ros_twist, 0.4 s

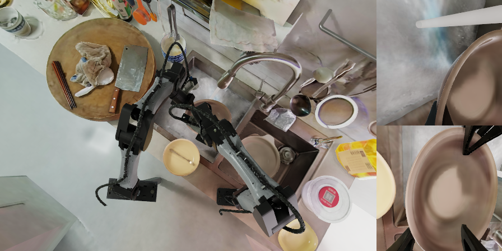R 260 -69 119, 22 3 -97, 89 -41 19, 59. L 368 -4 33, -25 -58 -78, -28 -73 63, 6. Camera 101 -3 952, 20 1 -98, 7 -100 0

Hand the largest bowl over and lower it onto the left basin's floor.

right_twist: {linear: {x: -0.015, y: -0.002, z: 0.089}, angular: {x: 0.01, y: -0.01, z: -0.04}}
right_gripper: {position: 0.060}
left_twist: {linear: {x: 0.003, y: 0.000, z: -0.004}, angular: {x: 0.00, y: -0.02, z: 0.00}}
left_gripper: {position: 0.000}
